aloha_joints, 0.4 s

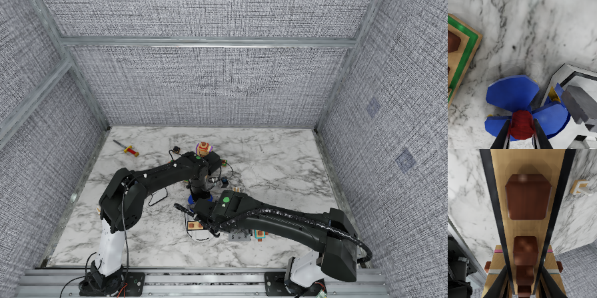R joints 67 85 71 -85 25 -20, 151 -133 151, 33 -29 -90, 94 4 33, 31. L joints -43 121 95 -64 0 28, 294 28 45, 1 0 -100, -95 -32 0, 24. Camera -128 -60 869, 64 -1 -77, 0 -100 1
[-0.748, 2.104, 1.652, -1.108, -0.004, 0.494, 0.25, 1.170, 1.480, 1.243, -1.481, 0.439, -0.354, 0.33]

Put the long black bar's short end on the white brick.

[-0.747, 2.107, 1.656, -1.112, -0.002, 0.495, 0.00, 1.347, 1.591, 1.285, -1.495, 0.624, 0.239, 0.00]
